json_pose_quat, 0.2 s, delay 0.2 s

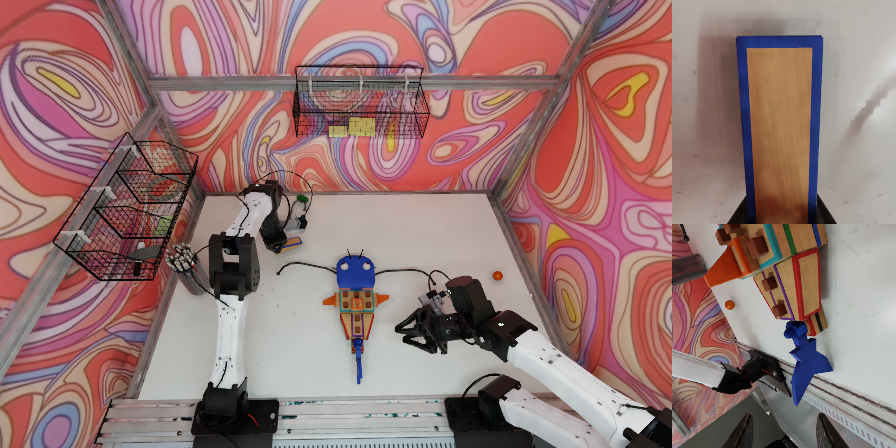R 151 -99 136, 9 80 -60, -36 -53 -77, 39. L 476 256 37, -2 -1 -100, -90 -43 2, 31. Camera -116 69 891, 63 -1 -78, -1 -100 0
{"right": {"position": [0.151, -0.099, 0.136], "rotation": [0.447, -0.875, 0.182, 0.042], "gripper": 0.039}, "left": {"position": [0.476, 0.256, 0.037], "rotation": [0.009, 0.847, -0.532, -0.007], "gripper": 0.031}}

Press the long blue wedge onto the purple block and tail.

{"left": {"position": [0.414, 0.359, 0.062], "rotation": [-0.012, 0.724, -0.690, 0.006], "gripper": 0.000}}
